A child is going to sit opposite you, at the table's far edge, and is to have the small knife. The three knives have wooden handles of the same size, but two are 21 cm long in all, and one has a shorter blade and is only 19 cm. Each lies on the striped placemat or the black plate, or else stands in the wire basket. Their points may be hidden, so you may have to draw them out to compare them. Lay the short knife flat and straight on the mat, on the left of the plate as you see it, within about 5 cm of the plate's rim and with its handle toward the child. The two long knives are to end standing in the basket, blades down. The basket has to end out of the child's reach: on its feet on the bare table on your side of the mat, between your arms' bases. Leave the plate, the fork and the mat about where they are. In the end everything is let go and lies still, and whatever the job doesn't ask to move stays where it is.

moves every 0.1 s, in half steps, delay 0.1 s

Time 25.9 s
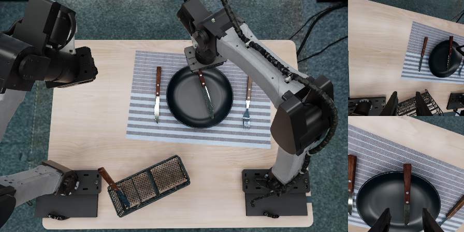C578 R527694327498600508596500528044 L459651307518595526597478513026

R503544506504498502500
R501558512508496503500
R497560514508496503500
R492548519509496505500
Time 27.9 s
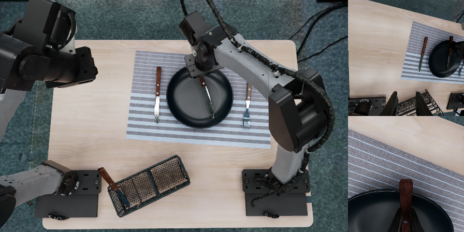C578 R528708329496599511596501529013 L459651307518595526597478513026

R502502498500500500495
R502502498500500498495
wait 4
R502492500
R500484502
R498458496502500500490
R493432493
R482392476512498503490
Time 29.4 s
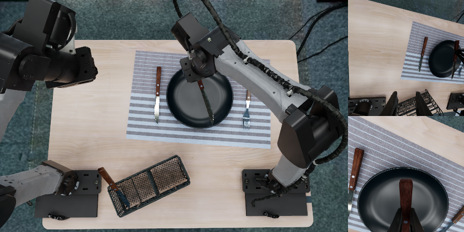C578 R523692321495598519594499534013 L459651307518595526597478513026

R465336405548498515490
R475350404548500517490
R481352405548500519490
R483352405551500527490
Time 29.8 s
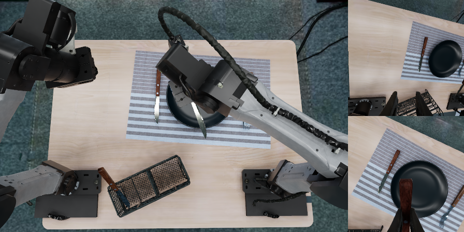C578 R514668304484590540591498542012 L459651307518595526597478513026

R483348407553500531490
R475356404556502539490
R469366405556504543490
R463388411553508549490
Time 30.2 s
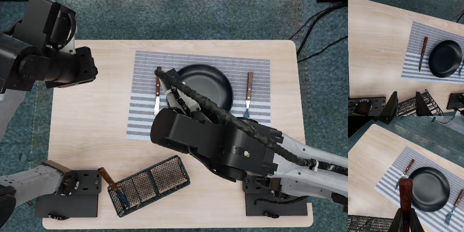C578 R507651284469575558586497550012 L459651307518595526597478513026

R460406419549512554490
R471428447539516550490
R481440468528518545490
R491448495518518536490
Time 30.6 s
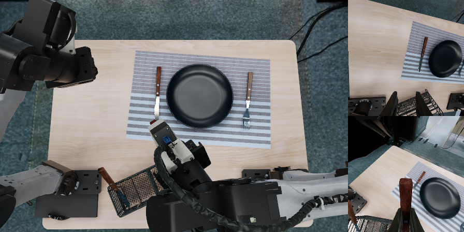C578 R500643268455556570584499554012 L459651307518595526597478513026

R497454508511516529490
R499462510506512522490
R501470506506508518490
R500472504503506514490
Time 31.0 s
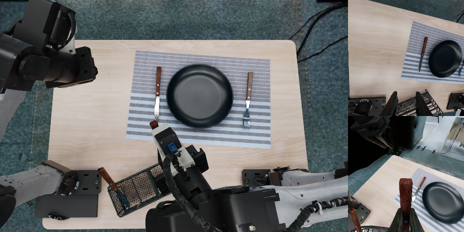C578 R499641268455548575587504549012 L459651307518595526597478513026

R500474502503504514490
R500474500501504512490
R500478500501502510490
R502482500501500508490
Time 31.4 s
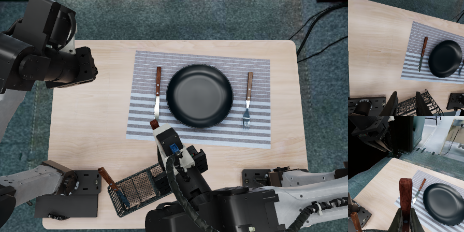C578 R499639268455546577588506548012 L459651307518595526597478513026

R502484500
R502486500
R502490500
R502494500
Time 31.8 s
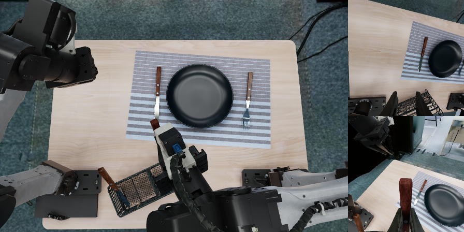C578 R499638268454544577588509547012 L459651307518595526597478513026

hold
hold
hold
hold
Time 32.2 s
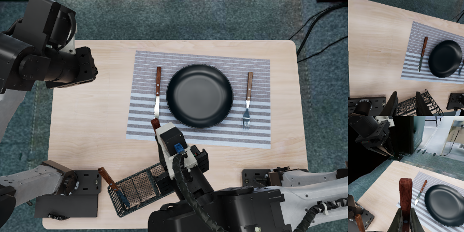C578 R499637268454544577587509548012 L459651307518595526597478513026

R500514498
R502528496
R507562487
R512596483
